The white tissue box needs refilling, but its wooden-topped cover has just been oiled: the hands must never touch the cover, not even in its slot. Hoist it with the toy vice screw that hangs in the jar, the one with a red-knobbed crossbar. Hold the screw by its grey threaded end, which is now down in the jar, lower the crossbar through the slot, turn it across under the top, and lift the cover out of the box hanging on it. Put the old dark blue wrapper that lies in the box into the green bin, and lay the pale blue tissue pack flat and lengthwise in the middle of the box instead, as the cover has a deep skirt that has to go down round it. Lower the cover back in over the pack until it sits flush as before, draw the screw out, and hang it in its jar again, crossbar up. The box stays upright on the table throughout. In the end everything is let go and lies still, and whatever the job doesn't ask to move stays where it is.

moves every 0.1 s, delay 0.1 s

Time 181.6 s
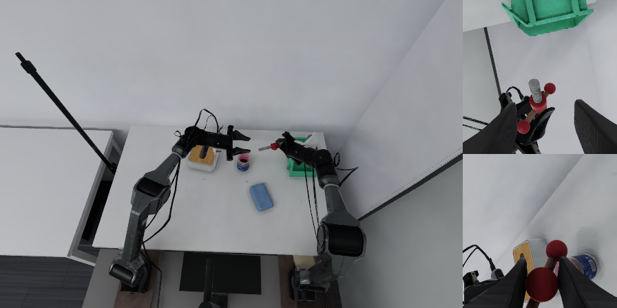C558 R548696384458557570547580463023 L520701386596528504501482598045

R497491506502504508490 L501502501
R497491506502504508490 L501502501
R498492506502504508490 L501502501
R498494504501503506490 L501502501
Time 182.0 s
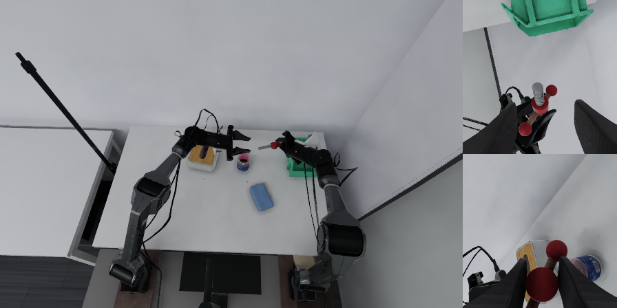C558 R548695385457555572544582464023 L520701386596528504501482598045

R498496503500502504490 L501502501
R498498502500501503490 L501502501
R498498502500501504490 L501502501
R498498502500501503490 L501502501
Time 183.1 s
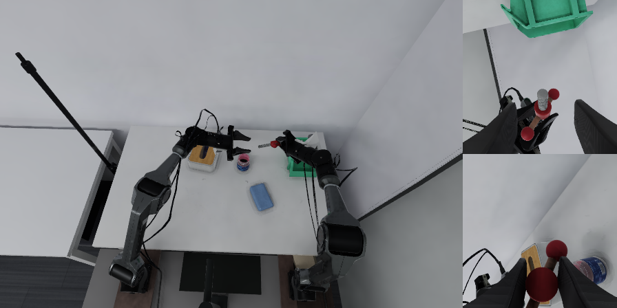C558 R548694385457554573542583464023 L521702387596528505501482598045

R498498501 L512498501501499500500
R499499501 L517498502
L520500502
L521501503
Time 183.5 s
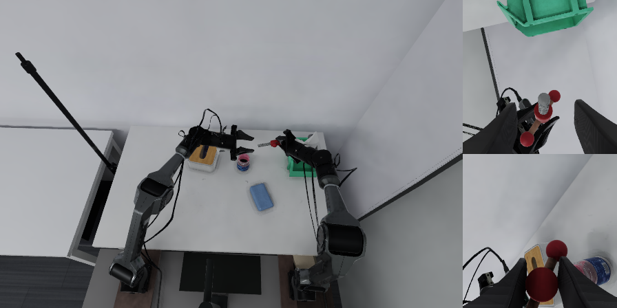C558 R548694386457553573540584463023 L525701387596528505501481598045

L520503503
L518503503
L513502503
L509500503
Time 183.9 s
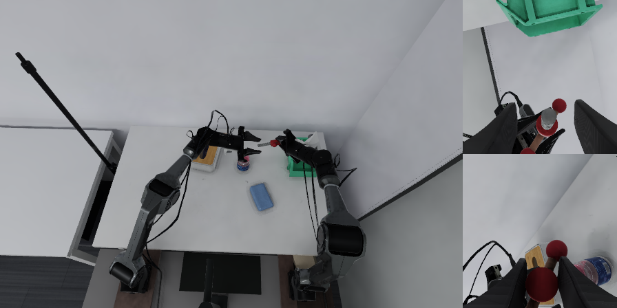C558 R548694386457552573540584464023 L532703387596529504502481598045

L504498504
L501496503
L499496503
L499496503
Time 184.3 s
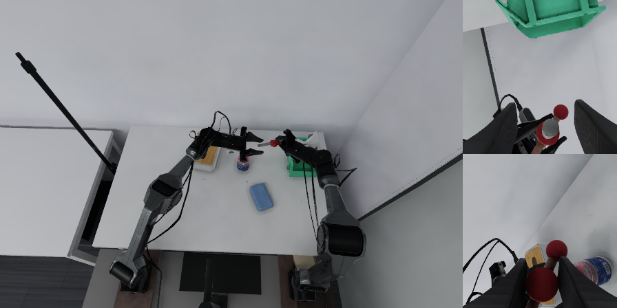C558 R548694386457552573540584464023 L533704387596529503502482598045

L499496503
L499496503
L499496503
L499496503
L499496502
L499496502
L499496502
L499496502
L499496501
L499496502
L499496502
L499496502
L499497501
L499497501
L499497501
L499497501
L499497501
L499497501
L499497501
L499497501
L499497501
L499496501
L498494501502499499500
L497492501
L497491501
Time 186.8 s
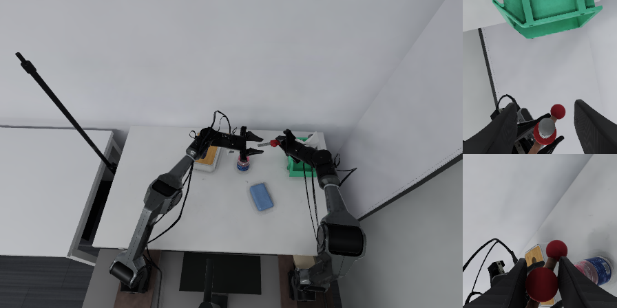C558 R548694386457552573540584464023 L533704388596529505501481598045

L497491500
L498491500
L498492499501500499460
L499493499501500499460
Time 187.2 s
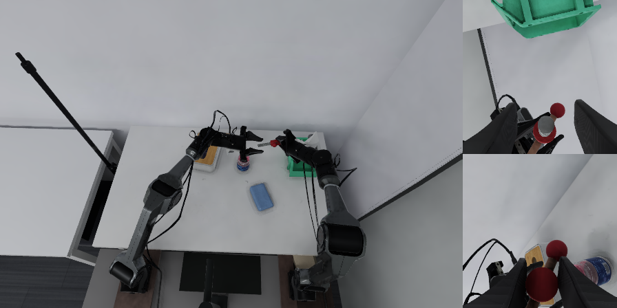C558 R548694386457552573540584464023 L533704387596529505501480598031

L499493499501500499469
L499493499501500499489
L498493500501500499490
L498493500501500499490
L499494499
L499494499
L499494500
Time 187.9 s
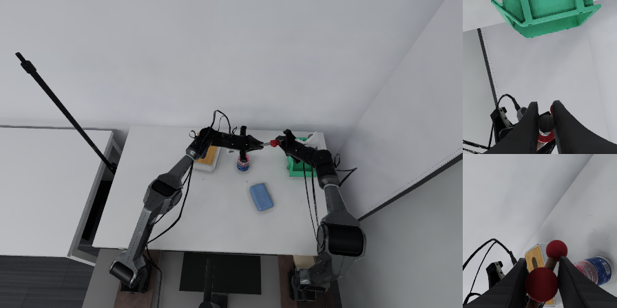C558 R548694386457552573540584464023 L533703387596529505501480598011

L499494500
L499494499
L499494500
L499494500
L499494500
L499493500
L499494500
L499494500
L499494500
L499494500
L499494500
L499494500
L499494500
L499495500
L499495500
L499495500
L499495500
L499495500
L499495500
L499495500
L499495500
L499495500
R500500500500500500534 L499496500
R500500500500500500534 L500496500
R500500500500500500527 L500496500
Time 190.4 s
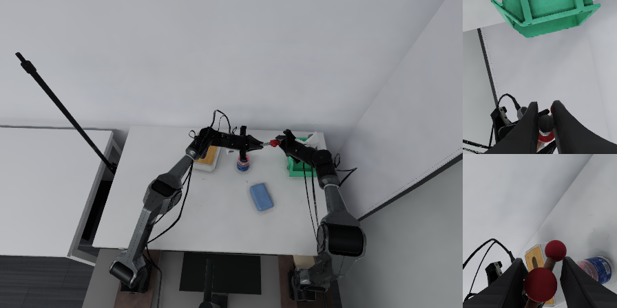C558 R548694386457552573540584464048 L533702388596528506500479598011

R500500500500500500508
L501504499
L501505499
L501505499
R502497496 L501505499
R504495493 L501505499
R510489483 L501505499
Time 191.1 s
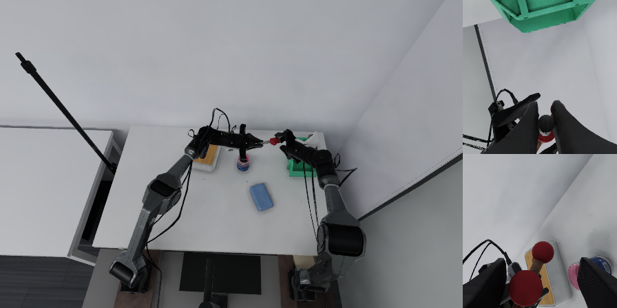C558 R548694386457553573539584463055 L533701388596528506500479598011

R514482474500500500500 L501505499
R520475464499499500500 L501505499500500502490
R523472457 L500506498501501503490
R518480456497496497500 L498507497505502508490
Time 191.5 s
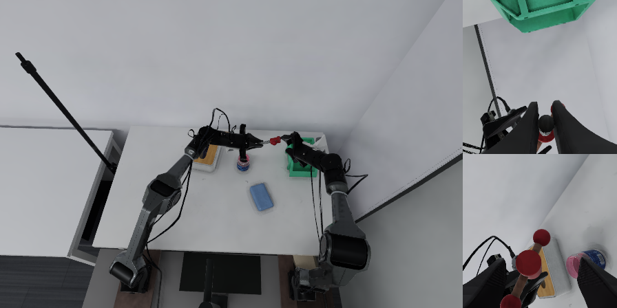C558 R554687376457552573538584463055 L533701388596528506500479598011

R511490459496494494500 L495509496509503512490
R498510466493489489500 L491509496516504518490
R489525471491485485500 L487508495521505522490
R480540476489481481500 L483507497524505526490
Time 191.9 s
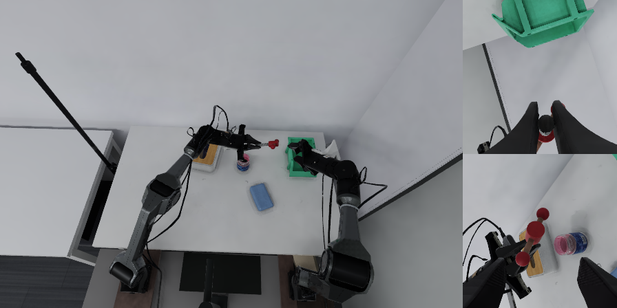C558 R556686365455560566549578462055 L529703387591541506508467594011

R474549479489478477500 L481507499526505528490
R473552480490475475500 L476508503526504529490
R476554481490475474500 L472509507526504530490
R479552481491474474500 L466508512526503531490
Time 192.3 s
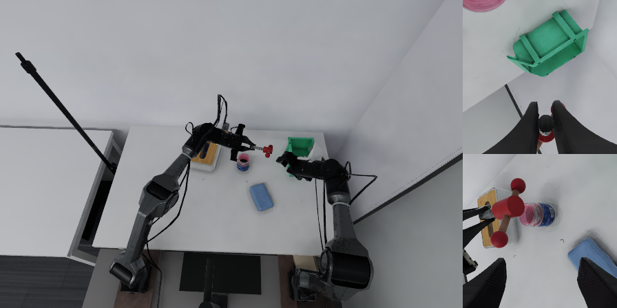C558 R548697358457575550572562469055 L524703386580559512525450583011

R483549481492474473500 L462509515525502532490
R486546481494473473500 L458509519525501533490
R489544482495473473500 L456509521525501534490
R492541483496472473500 L453511524524501536490
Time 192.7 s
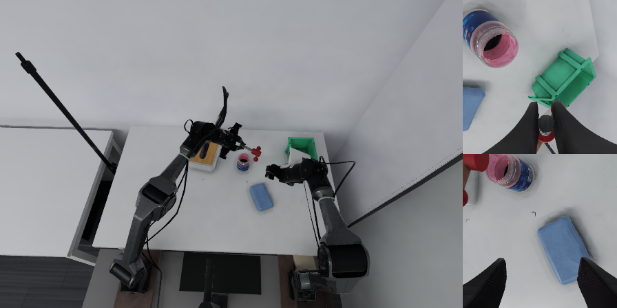C558 R541711351469590531593535492055 L511704388557578527548442566011

R494539484497472472500 L452511527523501537490
R496536486498473473500 L450510529522501538490
R497536489499475475500 L448508530522501539490
R500537494500480480533 L447503532521501540490
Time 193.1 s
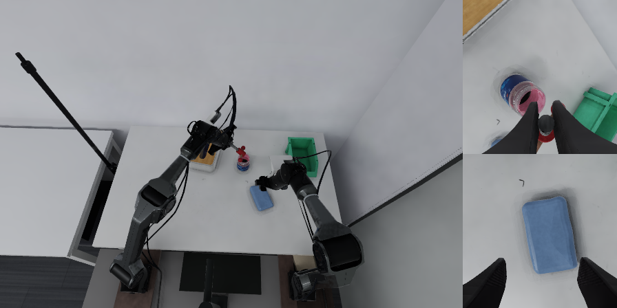C558 R538720347482596522598514516055 L500707392534586538566449555011

R501539499501483484533 L446500533521502540490
R501538504501489490520 L447496534521502541490
R501536506502493493500 L448496535521502542490
R502528506502495496500 L451492533520502543490
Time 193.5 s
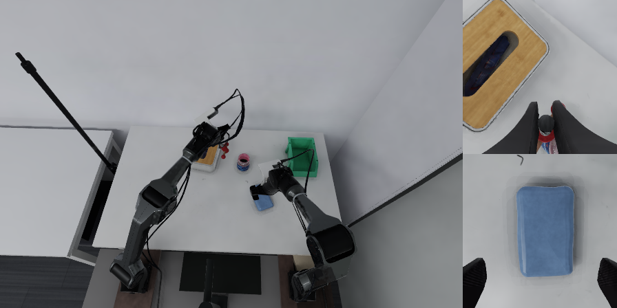C558 R536731346491598518595503530087 L485707399502585553584469545011

R503522505502496496500 L454490533519503543490
R504514503501496496500 L463492530517503538490
R504510502501497496500 L469496526515503533490
R505507501501497496500 L480502521512504525490
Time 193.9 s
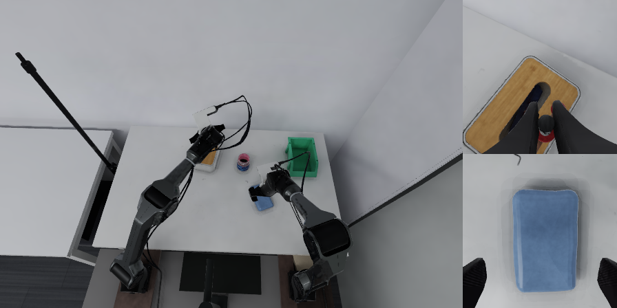C558 R536735347491598519595503530087 L474706405480575563591491541011

R505506501501497496500 L488505518510504518490
R505506500501497496500 L493502516509503513490
R505507500501497496500 L495499515509503511490
R505506500501497496500 L495494514509503511490
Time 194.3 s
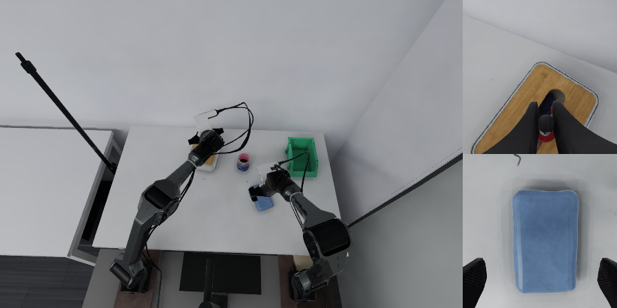C558 R536735347491598519595503530087 L473711405477574564592495540011

R505506501501497496500 L494492514508503512490
R505506501501497496500 L493490514509503512490
R505505501501497496500 L492489515509503512490
R505506501501497496500 L492490514508503512490
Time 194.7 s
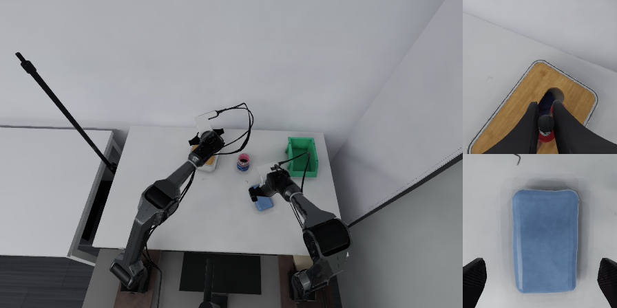C558 R536736347491598519595503530087 L474712405477574564591494540011

R505506501501497496500 L492489514508503512490
R505506501501497496500 L492489515509503512490
R505506500501497496500 L492489514509503513490
R505506500501497496500 L492489514508503512490
R504505500500497497500 L492489514508503512490
R503504501500497497500 L492489514508503512490
